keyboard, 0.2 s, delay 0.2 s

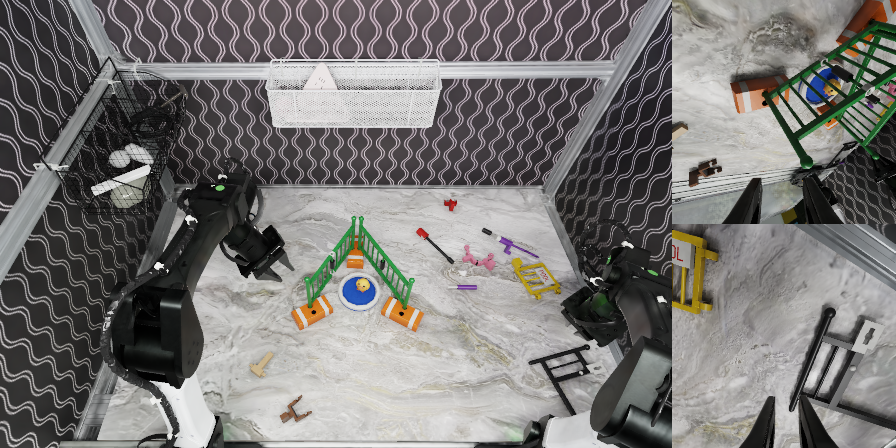R 497 793 364, 8 98 17, 51 10 -85, 18. L -115 714 454, 50 86 -3, 75 -42 52, 32. Camera 891, -1 78 63, 100 1 0

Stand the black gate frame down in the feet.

R> d3 f15 s8 k1 e2 x1 L> x1
